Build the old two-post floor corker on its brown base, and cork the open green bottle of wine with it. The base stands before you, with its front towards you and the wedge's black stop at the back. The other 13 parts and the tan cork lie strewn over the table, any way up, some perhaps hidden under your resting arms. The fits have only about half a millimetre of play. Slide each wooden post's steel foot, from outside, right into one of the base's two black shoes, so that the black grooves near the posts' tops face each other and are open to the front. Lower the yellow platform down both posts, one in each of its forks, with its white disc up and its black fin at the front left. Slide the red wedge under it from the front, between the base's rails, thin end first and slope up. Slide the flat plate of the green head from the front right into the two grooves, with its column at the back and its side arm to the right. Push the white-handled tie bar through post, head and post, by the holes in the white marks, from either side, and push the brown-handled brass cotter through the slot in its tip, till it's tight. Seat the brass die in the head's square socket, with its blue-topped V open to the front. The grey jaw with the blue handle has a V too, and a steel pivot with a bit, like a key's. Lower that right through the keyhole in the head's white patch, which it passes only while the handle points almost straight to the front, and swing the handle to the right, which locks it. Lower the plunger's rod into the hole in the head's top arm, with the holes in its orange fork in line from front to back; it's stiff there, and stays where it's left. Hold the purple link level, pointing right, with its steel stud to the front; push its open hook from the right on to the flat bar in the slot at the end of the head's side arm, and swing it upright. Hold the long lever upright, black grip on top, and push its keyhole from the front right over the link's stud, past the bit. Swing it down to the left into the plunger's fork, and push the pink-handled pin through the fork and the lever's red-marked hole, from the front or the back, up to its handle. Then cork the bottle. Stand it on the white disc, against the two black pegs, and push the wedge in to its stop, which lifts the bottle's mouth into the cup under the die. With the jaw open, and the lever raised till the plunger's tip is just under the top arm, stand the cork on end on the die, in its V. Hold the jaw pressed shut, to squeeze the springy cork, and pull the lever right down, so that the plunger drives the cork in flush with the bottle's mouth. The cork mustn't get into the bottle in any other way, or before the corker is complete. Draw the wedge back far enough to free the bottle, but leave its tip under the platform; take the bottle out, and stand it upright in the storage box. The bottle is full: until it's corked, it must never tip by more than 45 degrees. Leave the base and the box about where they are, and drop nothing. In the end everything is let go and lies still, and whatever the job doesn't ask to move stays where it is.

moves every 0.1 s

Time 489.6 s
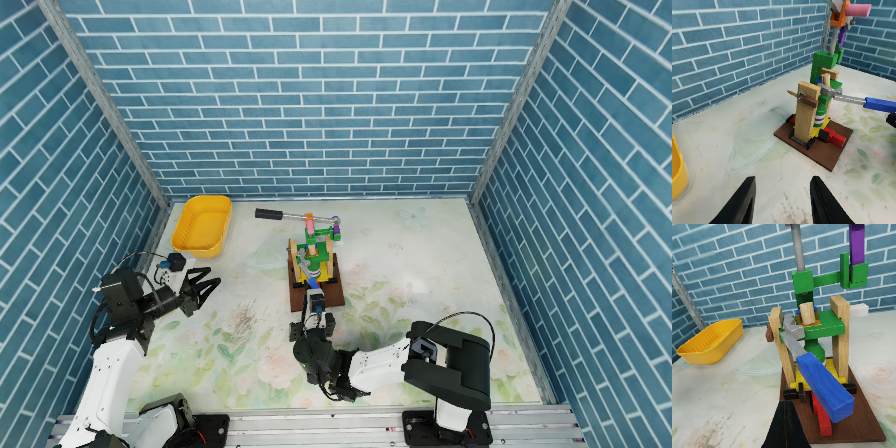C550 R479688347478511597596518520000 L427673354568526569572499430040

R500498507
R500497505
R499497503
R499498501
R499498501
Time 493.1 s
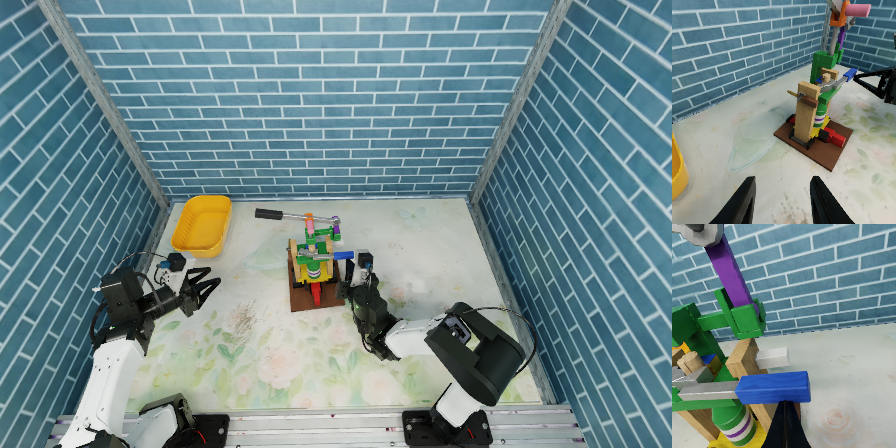C550 R506689374477511597596520520000 L427673354568526569572499430040

R499496507
R500496508501500501500
R500496508
R500496506
R500495504
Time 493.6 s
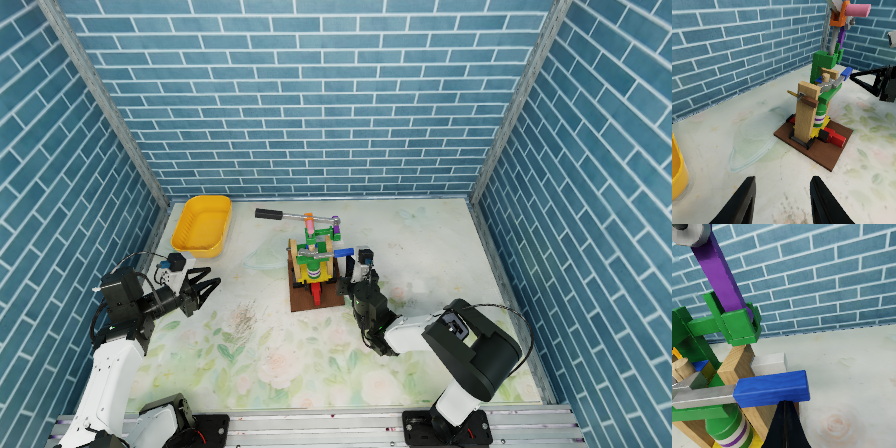C550 R506689376477511597596520521000 L427673354568526569572499430040

R500496502
R500496502
R500496502
R499496501
R499496501
R500496501
R499496501
R499497500
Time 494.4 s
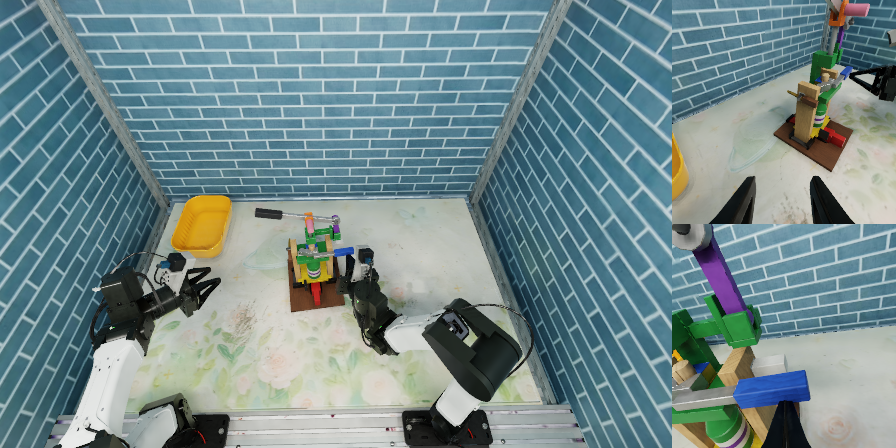C550 R506688377477510597596520521000 L427673354568526569572499430040

R500498500
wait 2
L505487508495495504500
L509474517491490507500
L511462522489484511500
L507463523486478512500
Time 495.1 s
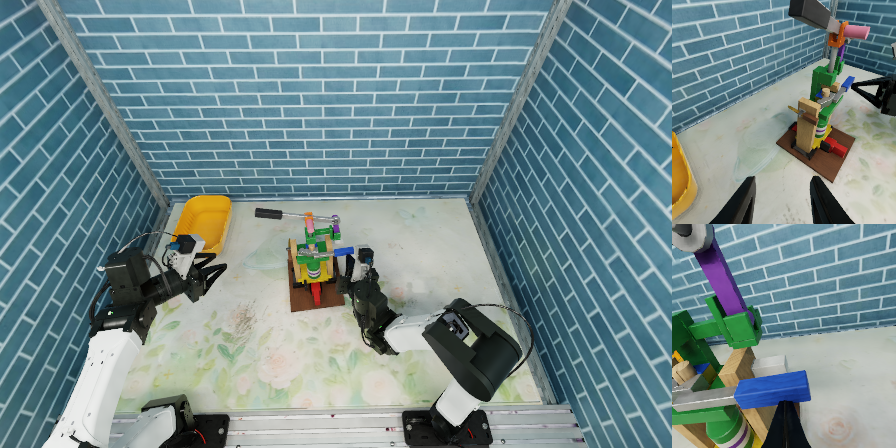C550 R506688377477510597596520521000 L433661358563532571574503432040

L502473520484474513460
L498479519483472514460
L497480517485471515482
L498478515488471515500
L501476513492471515500
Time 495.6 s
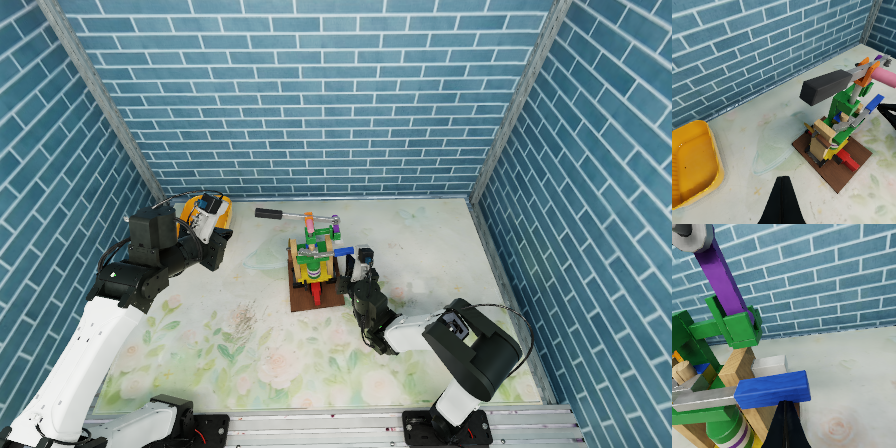C550 R506688377477510597596520521000 L441645365540549577586510449000

L501475512495472514500
L503475512498472514500
L504475512500472514500
L507477512503472514500
L508478513506471513500
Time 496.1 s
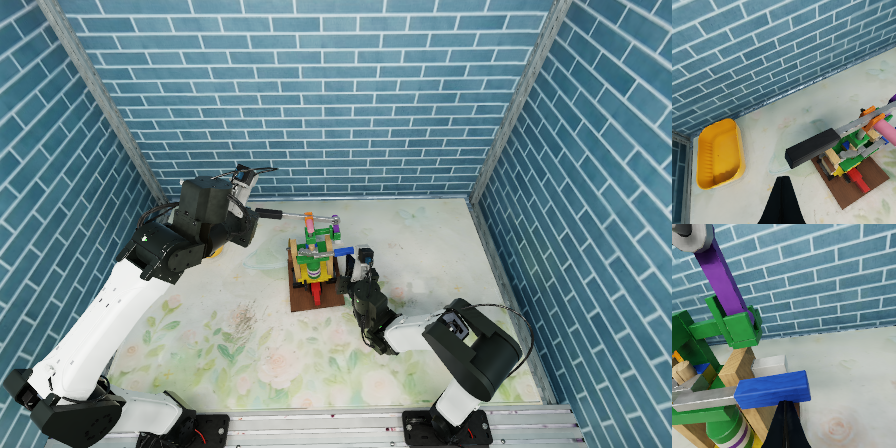C550 R506688377477510597596520521000 L453632370515552584592524469000

L511484513507473512500
L514486513508476511500
L504492509507481509500
L502502511506484507500
L503510514506486505500
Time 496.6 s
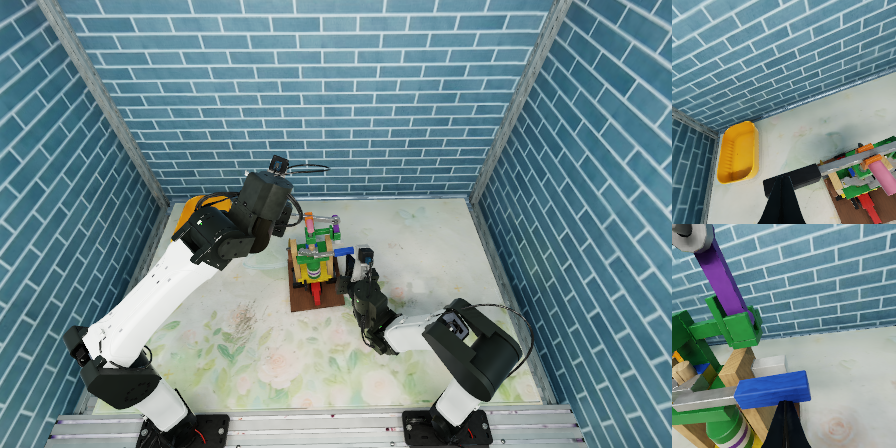C550 R506688377477510597596520521000 L463629374494547588593535487000

L500520517505489504500
L497529519504492503500
L495527514504494501500
L496515509506496498500
L491501505508496496500
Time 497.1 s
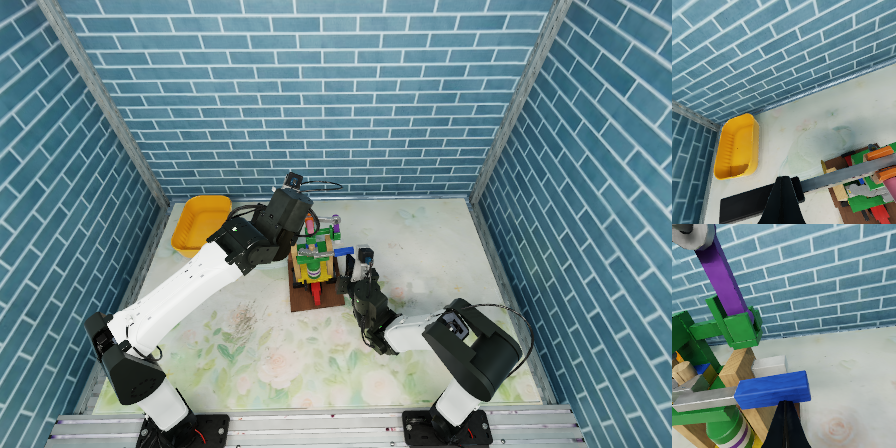C550 R506688377477510597596520521000 L466644379488547587591540491000

L487499503508496496500
L485501501507496497500
L486504502505496499500
L487506502504497499500
L488506502504497500500
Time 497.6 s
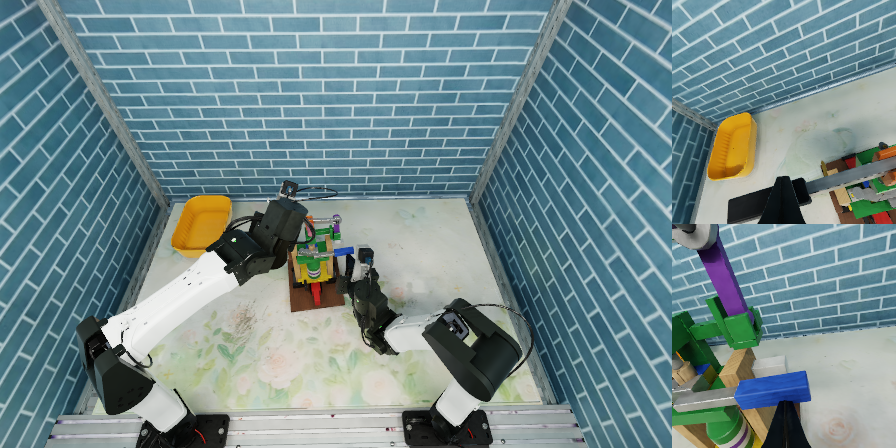C550 R506688377477510597596520521000 L463649379488545588592538493000

L488506501504497500500
L489506500503497500500
L489510500502497501500
L488513500501497502500
L488515500501497502500
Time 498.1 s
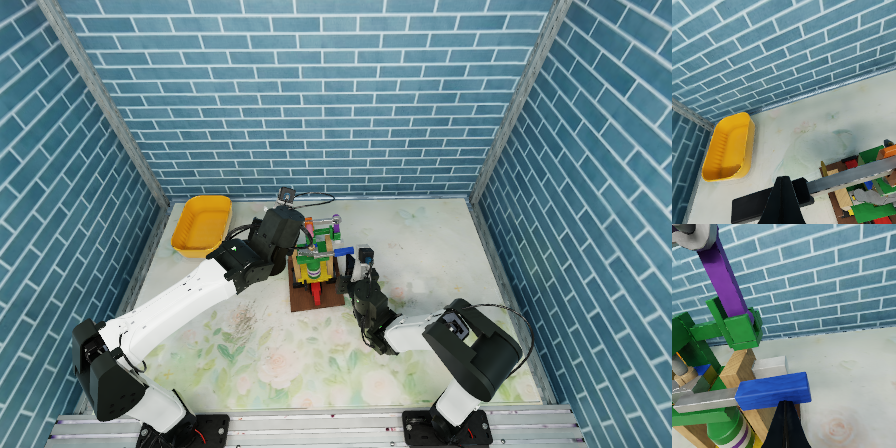C550 R506688377477510597596520521000 L463653379489543589593536494000

L489515500501497502500
L489513500501497502500
L489512501501497501500
L489512500501498501500
L489513500501498501500
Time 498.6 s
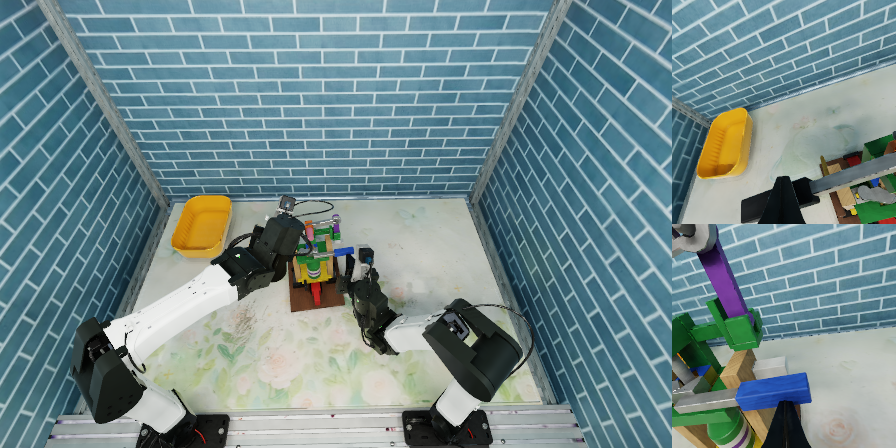C550 R506687377477509597596521521000 L462659379488543589593537495000

L491514500
L492513500
L493514500
L493513500
L493508500
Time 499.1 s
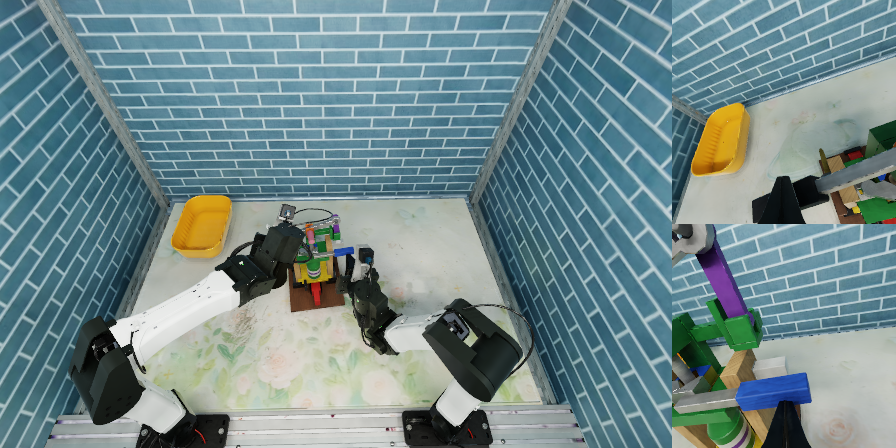C550 R506687377477509597596521521000 L461665379488543589593537495000

L493506500
L493507500
L493508500501498502500
L493507500
L494507499500498502500
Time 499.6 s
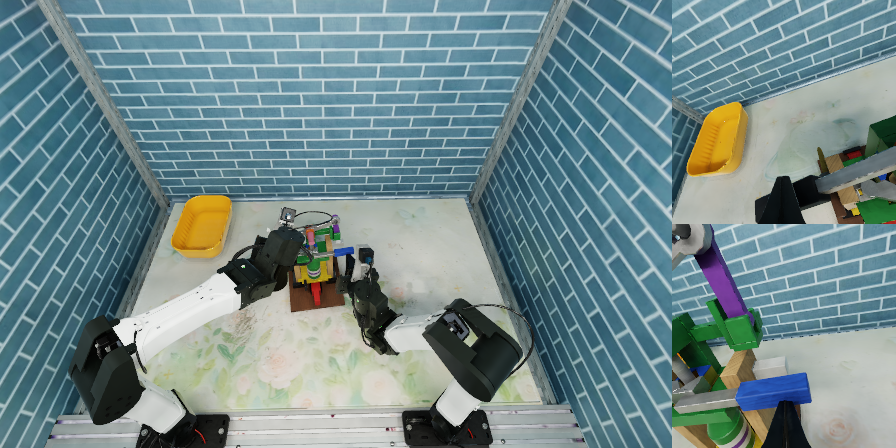C550 R506687377477509597596521521000 L461668379488543590593536495000

L494509499499498503500
L494509499499498503500
L494509499499498503500
L494509499499498503500
L494508499499498503500
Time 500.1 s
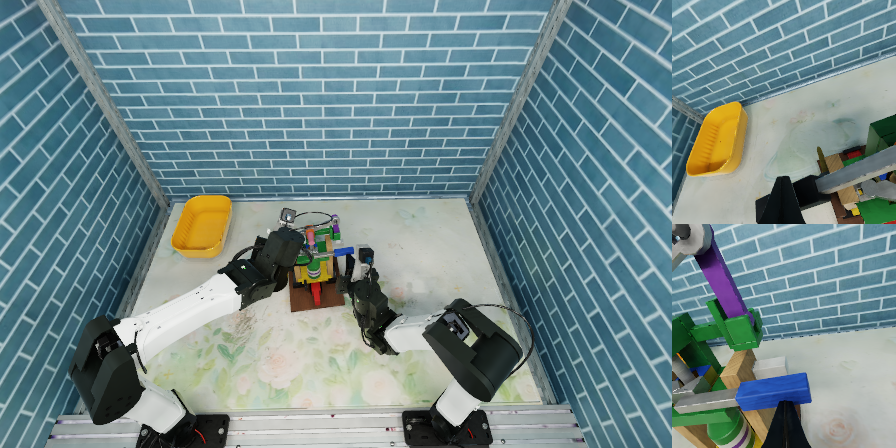C550 R506687377477509597596521521000 L461668379488543590593536495000

L494508499499498503500
L494508499499498503500
L494507499499498503500
L495507499499499503500
L497506499
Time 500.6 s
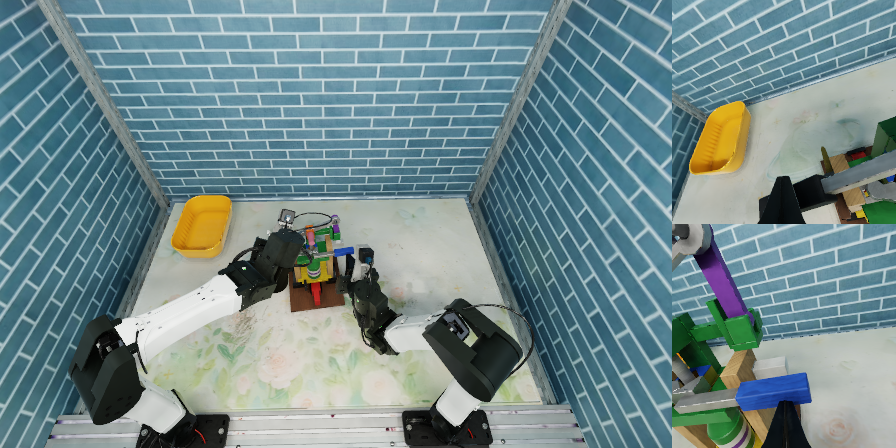C550 R506687377477509597596521521000 L460668379486541590593537497000

L498506499
L499505499
L499505499
L499505498
L499505499
L499505499
L500504499
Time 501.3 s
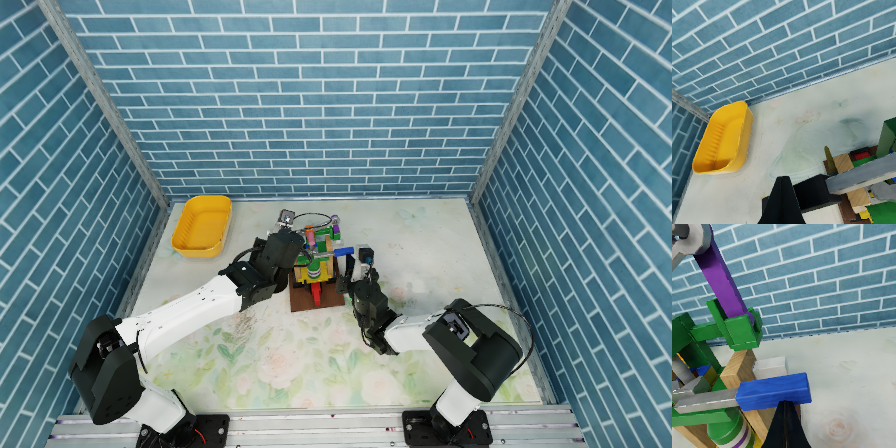C550 R506687377477509597596521521000 L460669379485541590592539498000

L500503498
L500503498
L500503499
L500503499
L500503499
L500503499
L500503499
L501503499
L501502499
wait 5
R501500492
R502500485
R502495472498501499500 L501496500
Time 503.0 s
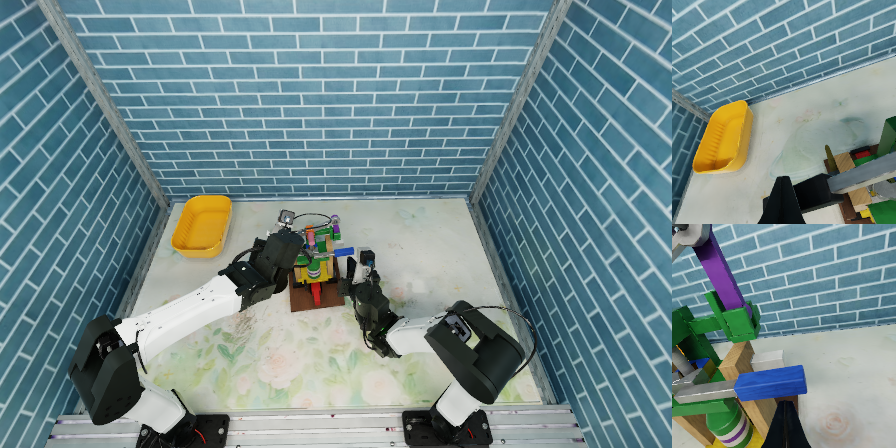C550 R507688374476511597596520521000 L460669379485541590592539498000

R501488463497503499500 L500490500
R494501467494504498538 L500487500
R489521476490506496538 L500484501
R485543484485507492523 L499482501
R489538491488507492500 L499481503503498498500
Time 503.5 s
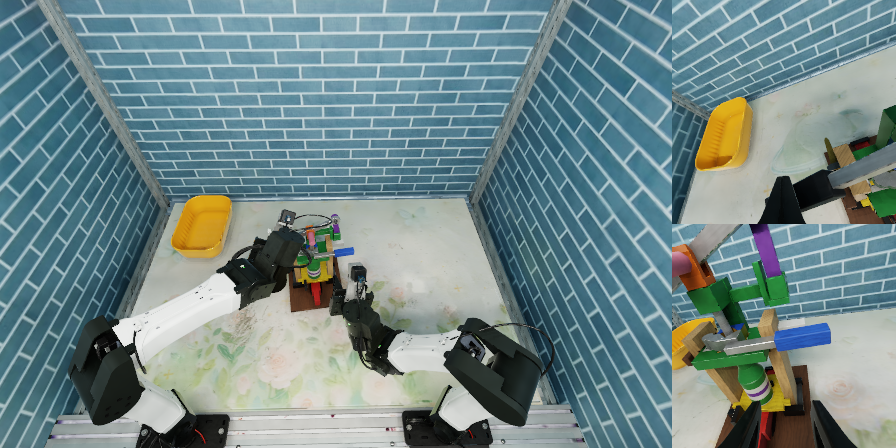C550 R501691362476520595596518520037 L459669378485545588591541494000

R488531491491507493500 L500471503504499497500
R486529489493507494500 L501460504505500496500
R481533485492506493500 L502450505505501495500
R486526489494505494500 L502450507508500494500
R488525488496505493500 L497453506510502491500
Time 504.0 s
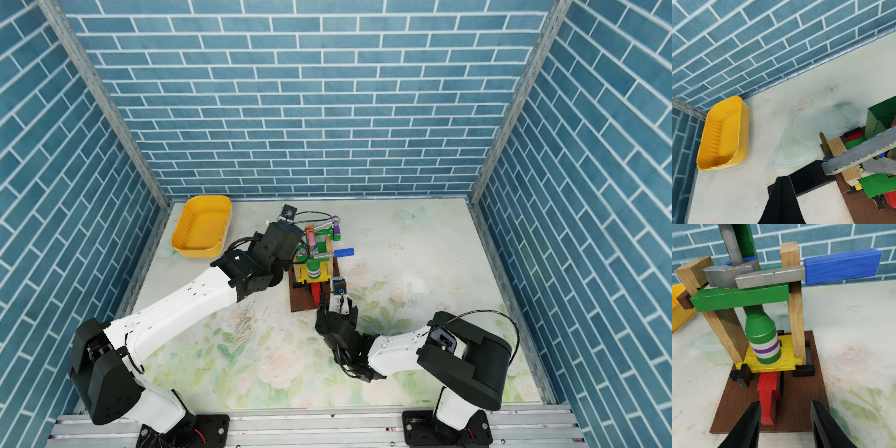C550 R494703356481531593598511517037 L460666376489552585590541486000

R487526486497505492500 L492460504510505489500
R481532482497504491500 L488459502510508487500
R486525486498504492500 L491455503512507487500
R489526500499504493500 L493456500514511484500
R490527513500504493500 L493462498514516482500
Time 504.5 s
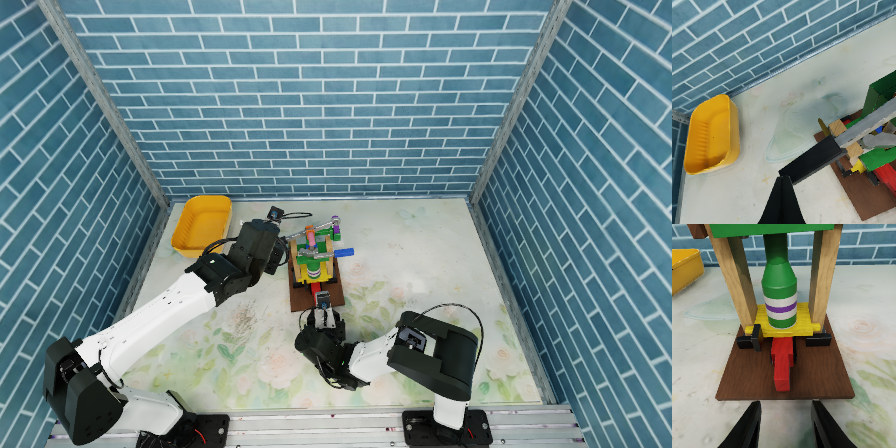C550 R487714351484538591599502517037 L455667373503558582590533473000

R492521513501503495500 L494464500514512484500
R496510509502503497500 L493460501516514482500
R498498505503502500500 L494460500517517481500
R498496504503502501500 L486467495517519480500
R498497504503502500500 L483465494518519480500
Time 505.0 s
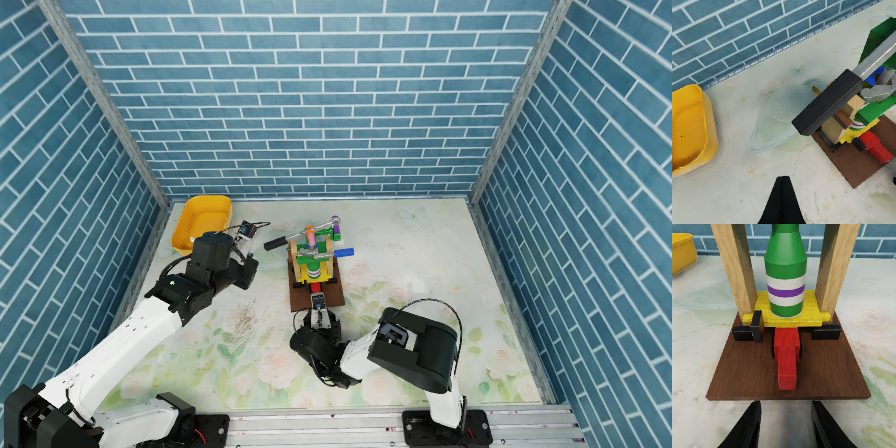C550 R485719353485538591599500516037 L445673366526559576589516457000

R499498504 L488464493520520481500
R500499503 L490464493521521482500
R501500502 L489466493521520484500
L486466493522518486500
L494461499522514491500
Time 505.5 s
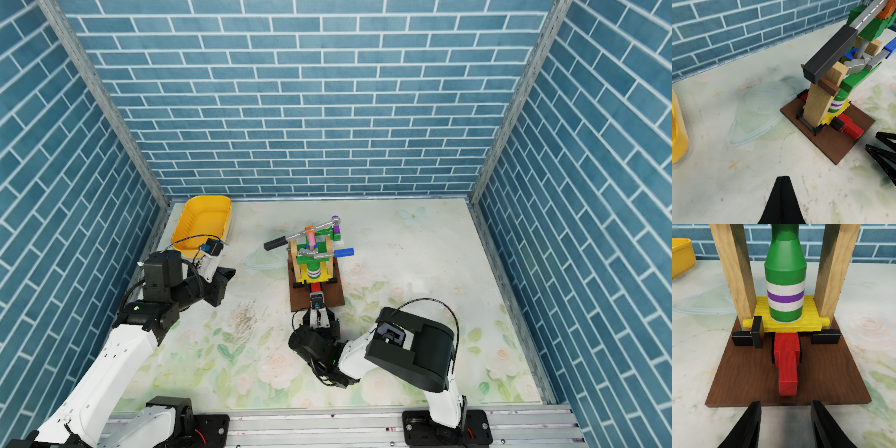C550 R485718354487537592599499514037 L435679359550551570583496444000

L495462499523512493500
L493463501523511494500
L488468501522509495500
L490467505521506498500
L494466504522506499500
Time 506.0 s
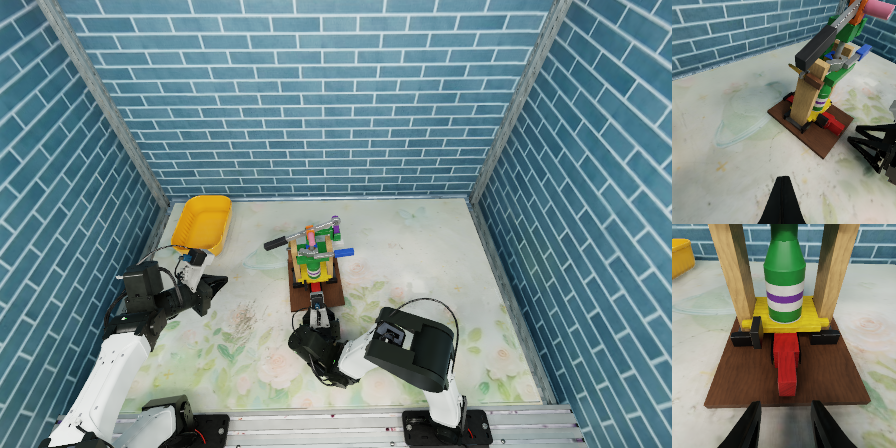C550 R485718354487536592599499514037 L432680354562542566576488436000

L493466505521505500500
L490468505521503500500
L491468506521503501500
L492470506520503502500
L491469506520502503500
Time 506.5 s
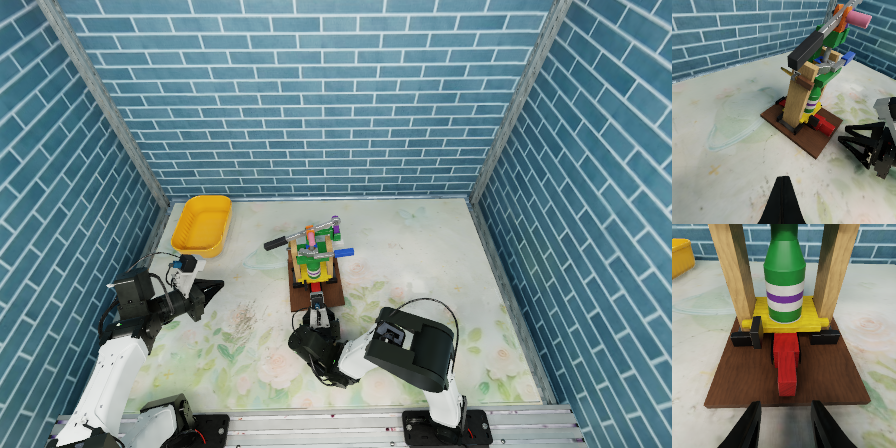C550 R485718354487536592599499514037 L430680352568535565572485432000

L490470506519502503500
L491472507519501504500
L494472508518501505500
L495473510517500506500
L495472511517499506500
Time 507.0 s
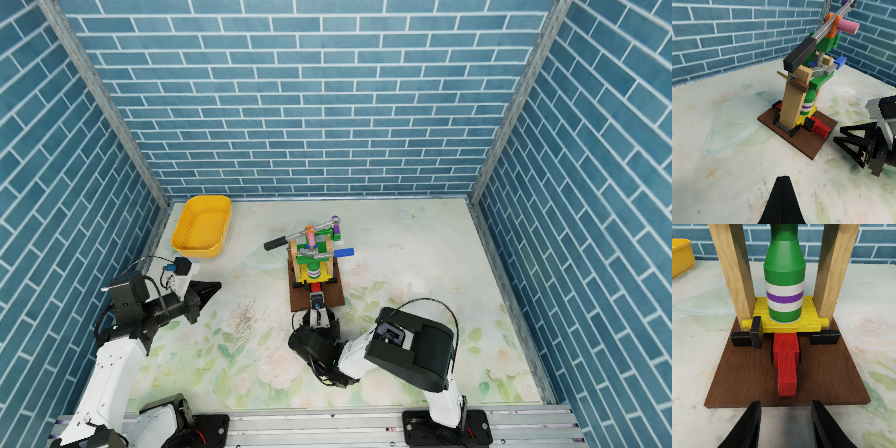C550 R485718354487536592599499514037 L429679351570531564570484430000

L494473512517499507500
L494473512517498507500
L494475511515498506500
L494478510513498505500
L495483509510498504500
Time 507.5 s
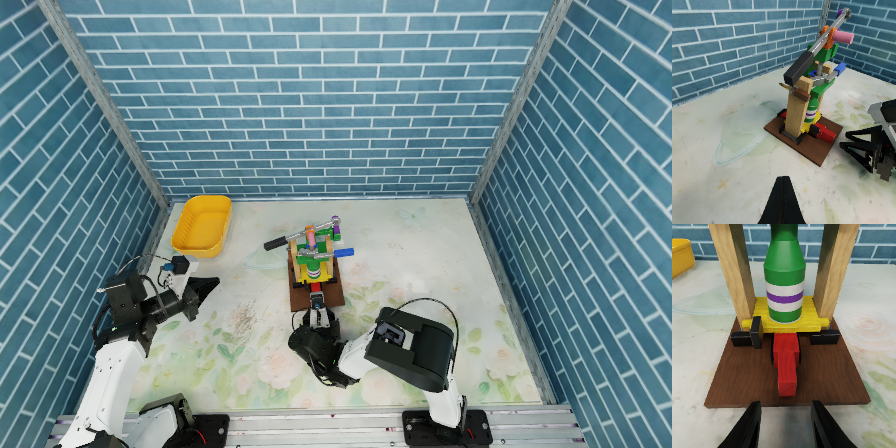C550 R485718354487536592599499514037 L428675352570527566570494429000

L496488508507498503500
L497493505504499502500
L498497503
hold
L499502500
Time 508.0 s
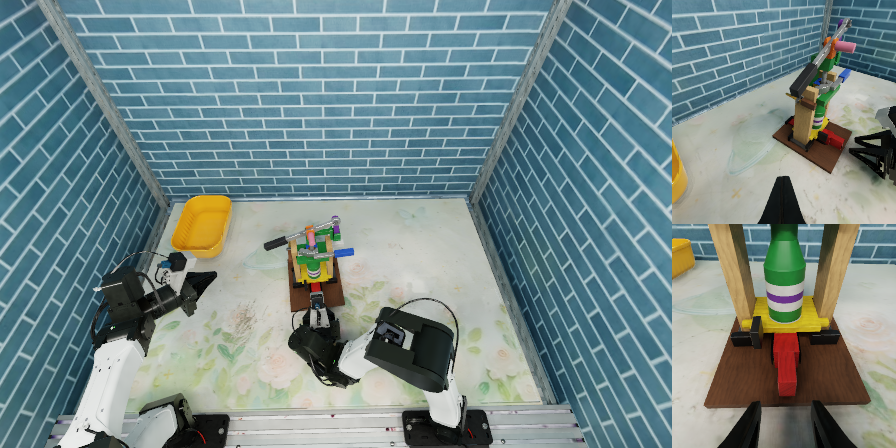C550 R485718354487536592599499514037 L427672354568525569571500430000

L500503500
L500503500
L500503500
L500503499
L500502499
L500502499
L501502499
L501502499
R499502507499499500500
R497504514
R497504516498498501500
R496504515
R496503511
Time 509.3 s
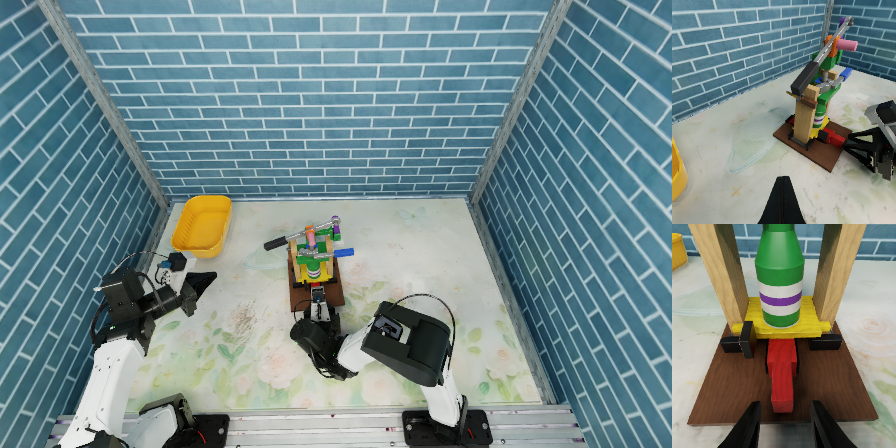C550 R485720359488538592599498514037 L427673354568526569571499430000

R495503510
R496502509501499501500
R496500507
R496499507
R498500508
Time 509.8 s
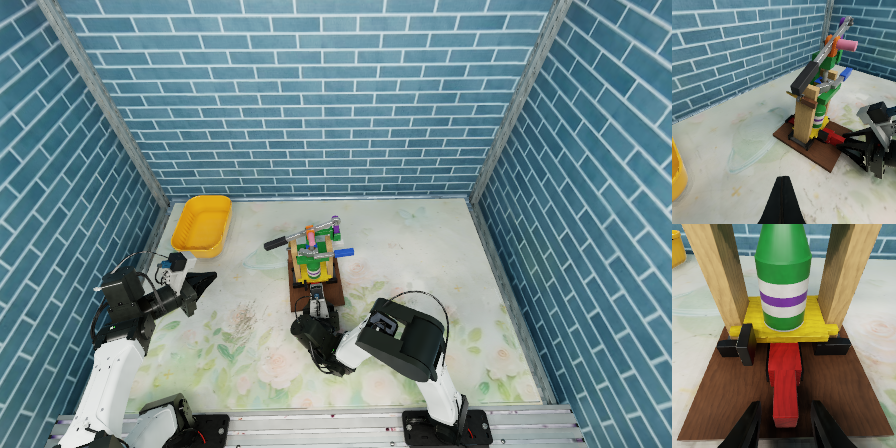C550 R485722361488538592599498514037 L427673354568526569571499430000

R499500508
R499500506
R497499503
R497498502
R497498501
